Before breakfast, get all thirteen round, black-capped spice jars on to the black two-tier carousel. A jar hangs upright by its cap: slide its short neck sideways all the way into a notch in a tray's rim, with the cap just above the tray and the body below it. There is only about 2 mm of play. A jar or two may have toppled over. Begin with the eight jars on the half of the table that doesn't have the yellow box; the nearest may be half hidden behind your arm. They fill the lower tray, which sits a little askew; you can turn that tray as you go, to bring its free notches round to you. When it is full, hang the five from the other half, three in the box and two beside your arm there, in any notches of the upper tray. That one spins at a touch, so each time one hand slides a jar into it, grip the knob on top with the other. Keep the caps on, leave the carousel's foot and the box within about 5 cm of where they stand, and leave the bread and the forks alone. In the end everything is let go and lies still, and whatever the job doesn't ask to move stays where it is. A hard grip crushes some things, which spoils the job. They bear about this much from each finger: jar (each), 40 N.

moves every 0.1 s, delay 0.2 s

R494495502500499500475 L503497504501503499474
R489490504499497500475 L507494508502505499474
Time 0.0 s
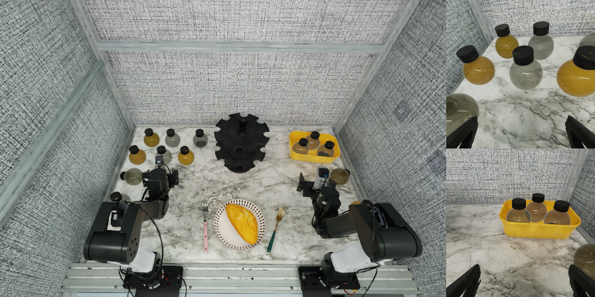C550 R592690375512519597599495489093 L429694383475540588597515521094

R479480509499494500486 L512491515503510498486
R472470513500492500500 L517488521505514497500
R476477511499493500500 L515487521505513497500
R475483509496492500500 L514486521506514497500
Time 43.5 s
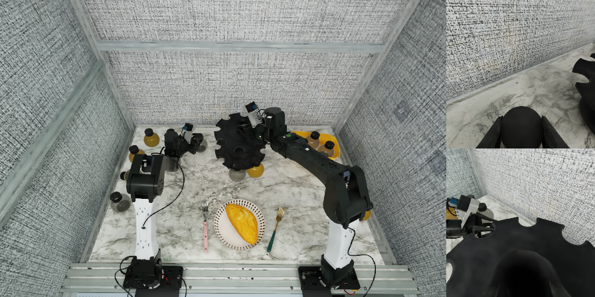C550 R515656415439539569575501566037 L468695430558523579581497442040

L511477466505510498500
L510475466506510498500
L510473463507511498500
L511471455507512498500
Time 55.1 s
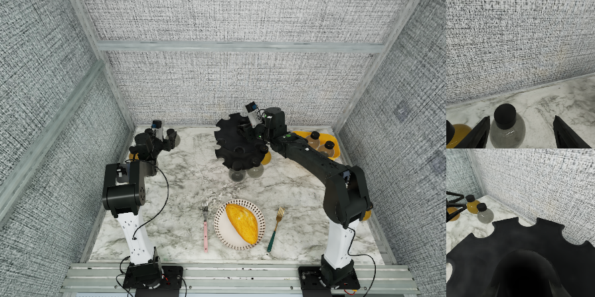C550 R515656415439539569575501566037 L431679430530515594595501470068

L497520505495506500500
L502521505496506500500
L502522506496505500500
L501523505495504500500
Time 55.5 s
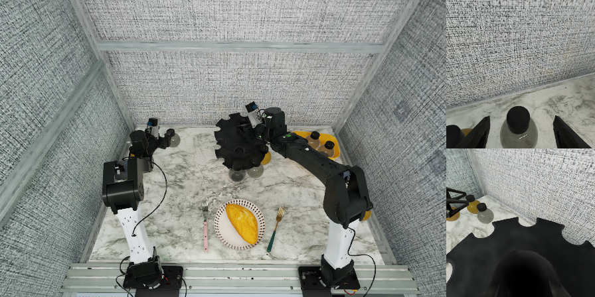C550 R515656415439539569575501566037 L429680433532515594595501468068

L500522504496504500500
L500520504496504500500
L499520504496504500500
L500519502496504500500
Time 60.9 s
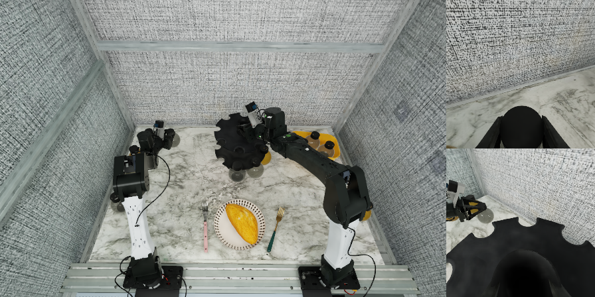C550 R515656415439539569575501566037 L430695442535519592593500464040

L504487496500501500500
L513482485500504500500
L522477475500506500500
L523477475500506500500
L531476473501509500500
L535477470502511500500
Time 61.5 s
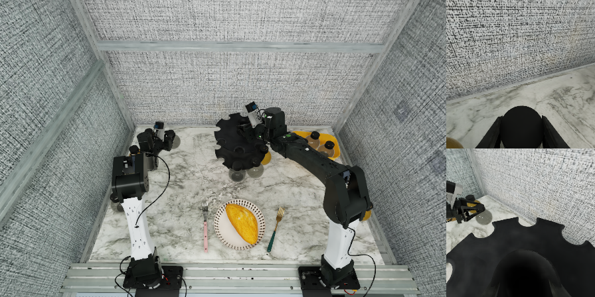C550 R515656415439539569575501566037 L433693437537521591593499462040

L538481464502513499500
L539479463503514499500
L540477464505515499500
L539477464506515500500
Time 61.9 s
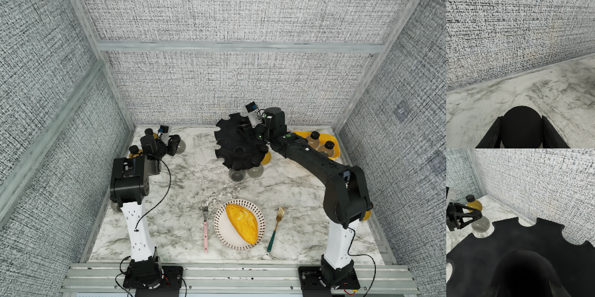C550 R515656415439539569575501566037 L442694429544524587589496455040

L540476463506516500500
L540477462506516499500
L540477462506516500500
L540478462507516500500
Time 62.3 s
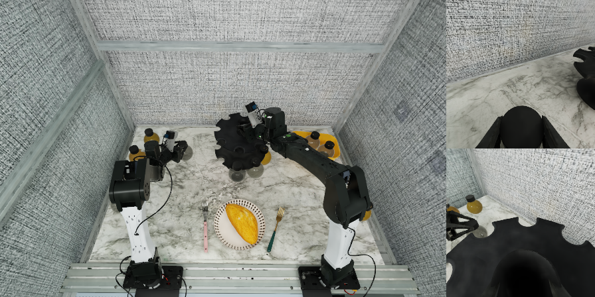C550 R515656415439539569575501566037 L453693417556523580583493444040

L540478462506516500500
L539479462506516499500
L538481461506515499500
L538483460506515499500
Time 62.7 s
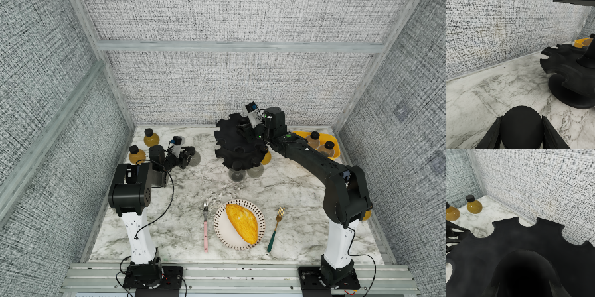C550 R515656415439539569575501566037 L464691407566522572575492434040

L537486459505514499500
L538488463505513499500
L535489469506511499500
L532490475506509499500
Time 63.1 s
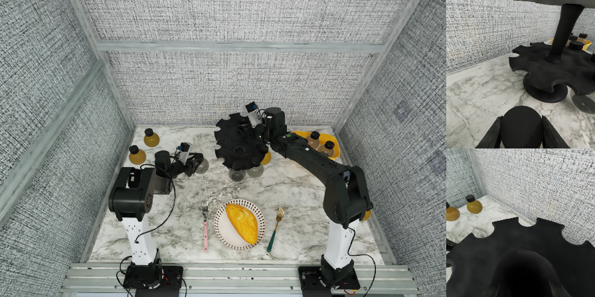C550 R515656415439539569575501566037 L473692397573521565567491427040

L526490479505508499500
L517489484504505499500
L513489492504503499500
L511489497503502499500
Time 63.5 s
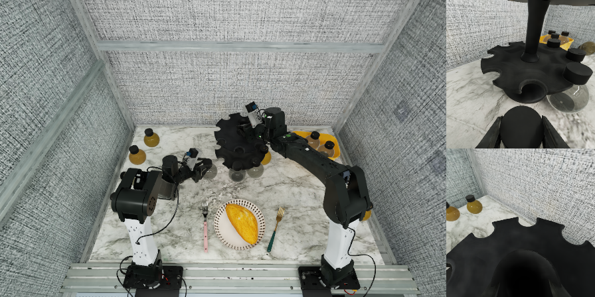C550 R515656415439539569575501566037 L482692392578519559561493421040

L512489501503501499500
L511490503
L510490505
L509492506
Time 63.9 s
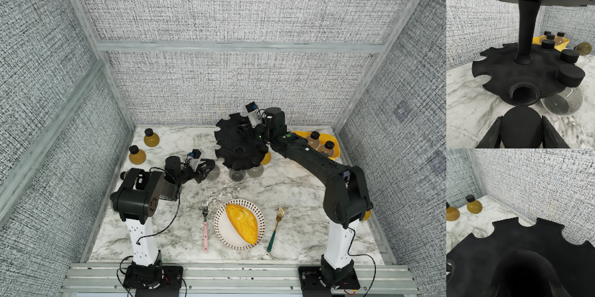C550 R515656415439539569575501566037 L485691391579518558560493420040

L509494506
L507496504
L505497502
L503498501
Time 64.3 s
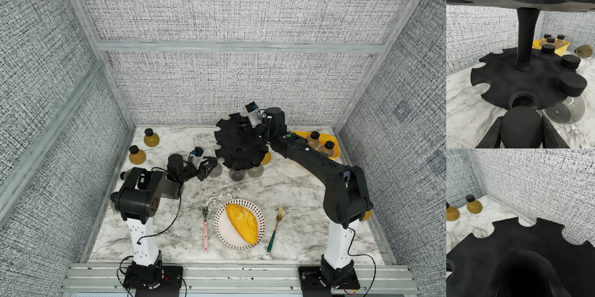C550 R515656415439539569575501566037 L488690393579517559560494421040

L503499500
L503499500
L503499499
L502498499
hold
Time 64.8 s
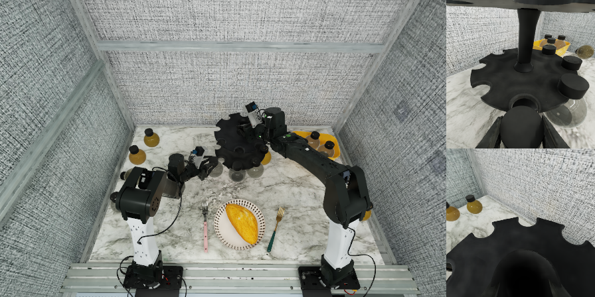C550 R515656415439539569575501566037 L488690393579517559560494421040

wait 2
L505498502
L509498503
L512499505
L511502507
L510505508
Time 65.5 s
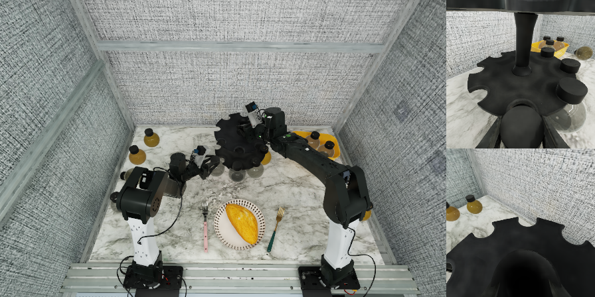C550 R515656415439539569575501566037 L491688394580516558560495420040

L509504508
L508502508
L508501508
L507500503501497500500
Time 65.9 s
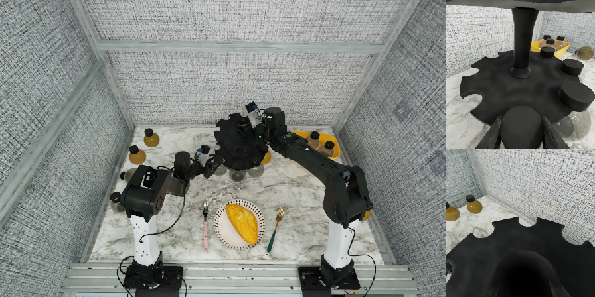C550 R515656415439539569575501566037 L494690396579517558560494420040

L506500498500493500500
L507499493500487500500
L508499488500483500500
L509496485499479500500
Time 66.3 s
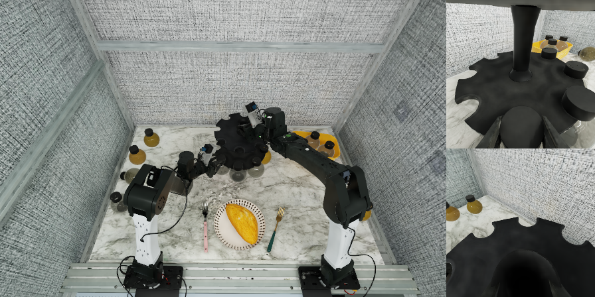C550 R515656415439539569575501566037 L498690396575518563565495424040

L509496486498476499500
L508497489498474499500
L504497493499472499500
L502497496498470500500
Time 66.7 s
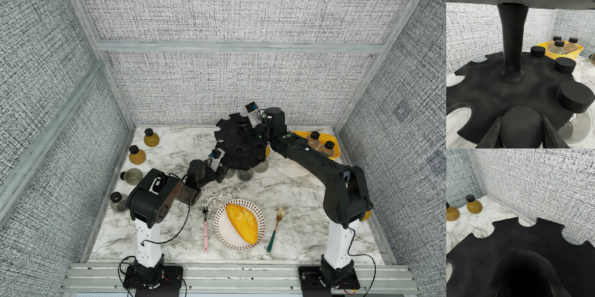C550 R515656415439539569575501566037 L506690390564519575577494436040

L499497498498469500500
L493498501498476500500
L492498503498477501500
L493498504498479501500
